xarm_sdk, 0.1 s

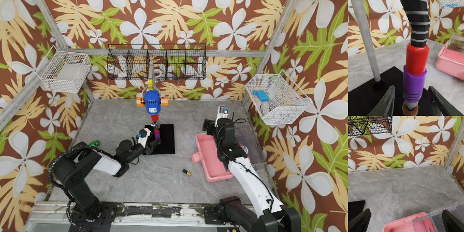R 367 -265 249, 94 -5 -34, -7 -100 -5, 94. L 337 40 130, 71 -70 -10, -70 -72 3, 49. Camera -127 -66 871, 64 1 -77, 2 -100 0
right.set_servo_cartesian([367.4, -265.2, 248.9, -170.9, -70.0, -12.6])
right.set_gripper_position(850)
left.set_servo_cartesian([337.2, 39.6, 130.1, 162.8, -84.3, -27.0])
left.set_gripper_position(439)

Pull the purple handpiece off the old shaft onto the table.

right.set_servo_cartesian([367.5, -265.2, 249.0, -170.8, -70.1, -12.6])
left.set_servo_cartesian([345.5, 31.5, 136.3, 162.4, -85.5, -26.4])
left.set_gripper_position(435)
